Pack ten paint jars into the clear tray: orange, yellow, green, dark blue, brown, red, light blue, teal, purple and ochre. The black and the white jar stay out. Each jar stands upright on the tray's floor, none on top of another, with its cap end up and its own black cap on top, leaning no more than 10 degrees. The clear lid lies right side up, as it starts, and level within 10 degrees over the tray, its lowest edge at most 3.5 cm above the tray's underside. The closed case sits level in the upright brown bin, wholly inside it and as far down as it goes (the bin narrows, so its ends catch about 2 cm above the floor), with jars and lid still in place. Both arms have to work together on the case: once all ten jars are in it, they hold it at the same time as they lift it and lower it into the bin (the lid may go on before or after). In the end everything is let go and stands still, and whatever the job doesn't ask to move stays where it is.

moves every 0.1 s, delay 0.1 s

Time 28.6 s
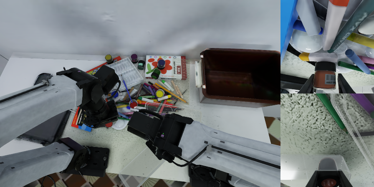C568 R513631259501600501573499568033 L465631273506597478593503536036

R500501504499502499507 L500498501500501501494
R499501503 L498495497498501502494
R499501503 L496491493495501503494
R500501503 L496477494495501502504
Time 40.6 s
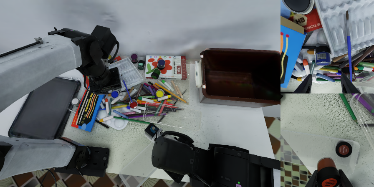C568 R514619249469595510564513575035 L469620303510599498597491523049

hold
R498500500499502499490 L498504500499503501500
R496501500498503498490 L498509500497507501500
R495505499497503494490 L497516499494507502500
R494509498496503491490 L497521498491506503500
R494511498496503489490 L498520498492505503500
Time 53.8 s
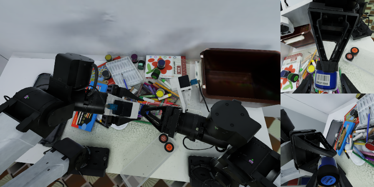C568 R499591277410524535535590527033 L496594276587549498482528406049

R513501499502502494490 L477482491500504500500
R511505496502500486490 L476480499499500500500
R506515491500498478490 L477483502497497501500
R502527481499492468490 L483492506488492505500
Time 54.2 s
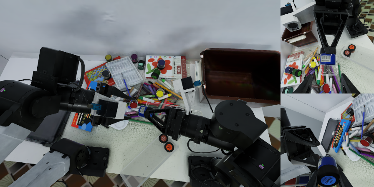C568 R502590275411530535540588527033 L489589276587549500482531406049

R502539472499488461490 L489498508479488508500
R509549466502484455490 L497502512469484513500
R517552464505481453490 L500506517462479518500
R526552465509478451490 L504511521458475522500
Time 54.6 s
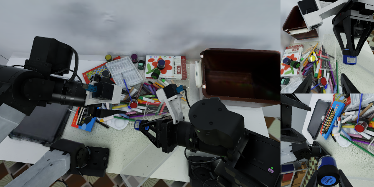C568 R498597266421557521561571536033 L487587280584554499491512401049

R532550467512475451490 L505515522456472525500
R534543470514473456490 L506519523457469528500
R533538474514473461490 L506519524460467530500
R527529483510479470490 L507522524464465531500
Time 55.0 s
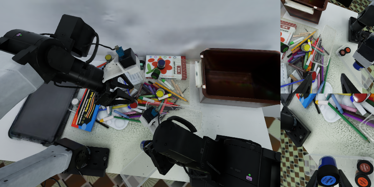C568 R503611252451587508569534563033 L492591288571570489518468407049

R519521490507485477490 L508524524466463532500
R512514498505492483490 L509526523470462533500
R508511501503496486490 L510527523473461534500
R507509502502498488490 L510529522477460535500
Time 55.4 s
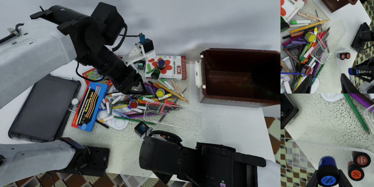C568 R505616248464593506566520573033 L498597294556582484550452428049

R508508503502499490490 L510531521481458535500
R509506502502499492490 L511533520485458535500
R510504502502499494490 L512534519488458535500
R509503502502499495490 L513533516492464532500
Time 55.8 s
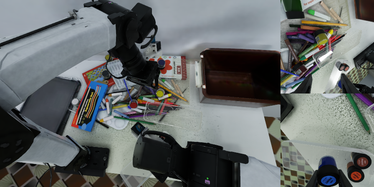C568 R504618249469595506566517573033 L505606300535592482583460460049

R509503502502499495490 L512532512495470529500
R509503502502499495490 L507527507497480522500
R509503502502499495490 L504522506498487517500
R509503502502499495490 L500517506499493513500
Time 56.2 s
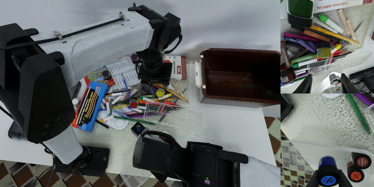C568 R504618249469595506566517573033 L513616303520596482596477483049

R509503501501499495490 L499515507499496511500
R507502500501499496490 L496513505499497509500
R504501500 L494511502499498509500
R502501500 L492508501500499508500
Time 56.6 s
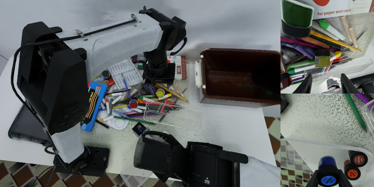C568 R506619249472596507566514574033 L515619305516597481597481488049

L492505501500499507500
L492504501501499507500
L492504501500499507500
L492505501500499507500
L492505501500499507500
L492504501500499507500
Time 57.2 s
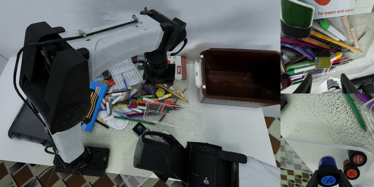C568 R506619249473596507566513574033 L515620305516597481598482488049

L492504501500499507500
L492504501500499507500
L492505501500499507500
L492505501500499507500
L492504501500500506500
L493503500500500505500
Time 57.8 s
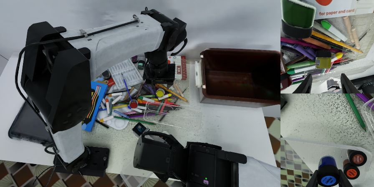C568 R506619249473596507566513574033 L515620305515597481598483489049

L494503500500500505500
L494503500500500505500
L494503500500500505500
L495503501501500505500
L495503501501500504500
L495503501500500504500
L495503501500500504500
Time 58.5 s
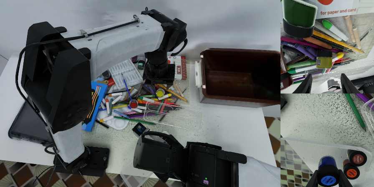C568 R506619249473596507566513574033 L515620305514597481598484488049

L495503501500500504500
L494503501500500504500
L494503501500500504500
L494503501501500504500
L494503501501500504500
R501501500 L496505501500504503500
R502503500499501499490 L499506502500507501500
R503505501499502497490 L499509502500508501500
R505508501499502496490 L498512502499507502500
R503510501498502494490 L498514501498505503500
R501510502498502493490 L499516500498504503500
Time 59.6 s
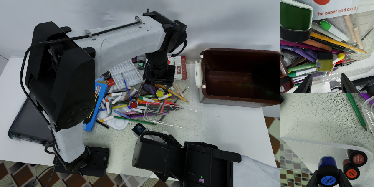C568 R507620249476597507567511574033 L515622305512597479597484483049

R499515502497502490490 L500518499497503504500
R498517502497502489490 L500519498497503504500
R500518502497502489490 L499516498497502504500
R502517503497502490490 L499512498498502504500
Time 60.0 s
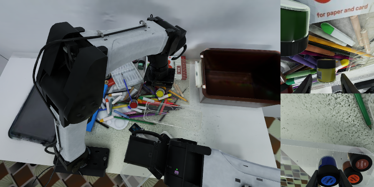C568 R506625249488599504567505574033 L515627305509597476597486482049

R503512507498505493490 L499507499499502502477
R504509511498507495490 L499504500499502502477
R506507514499509496490 L499503500500502502487
R507506515499509497490 L499503500500501502494
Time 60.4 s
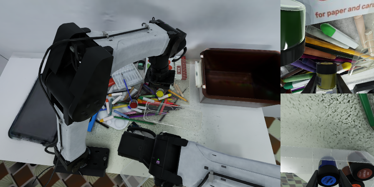C568 R506629251495600503570501571033 L515629304509596475597487482032

R506505511499508497490 L498503500500501502494
R505504509499506498490 L498503500499501502494
R504502505499504499514 L498502499500501502504
R504502503499503499507 L497500499
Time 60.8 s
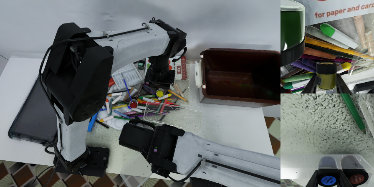C568 R507631255498600502575500566036 L515629304509596475597487481032

R503502501 L497486500503502498500
R503502500 L497472501505502495500
R504502500 L497463498506508490500
R504502500 L497456495507513485500
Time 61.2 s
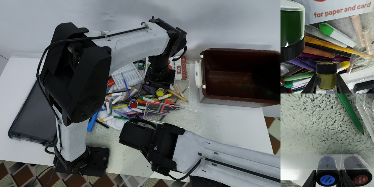C568 R507631255498600502575500566040 L515626304510597477597485480032

R505497499500502502500 L494462487505523481500
R506492498502501505500 L490470482502530478500
R505482497503502512500 L485475480503535475500
R506476495503504517500 L484474479505538472500
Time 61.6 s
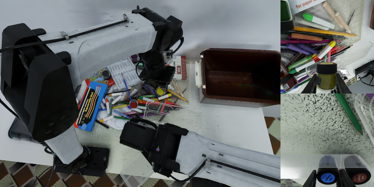C568 R507628255492600504575503566040 L513615300526594476584466458032

R509476495499510519520 L485470477509539468500
R510480495494516520520 L488467477512540465500
R511478499489524525511 L489468476515540463500
R510473503486529531500 L489469476518539462500
